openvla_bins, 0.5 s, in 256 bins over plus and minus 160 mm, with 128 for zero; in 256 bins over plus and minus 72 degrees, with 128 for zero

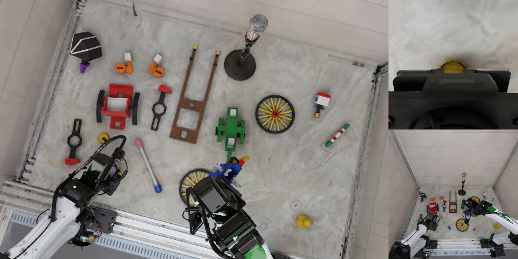R 77 151 894, 2 -30 95, 70 69 20, 31. L -281 154 1110, 15 -9 99, -85 -52 8, 35. Camera 1139, 0 -13 -99

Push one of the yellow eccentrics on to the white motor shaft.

128 128 128 128 128 128 54 173 112 78 115 149 114 65
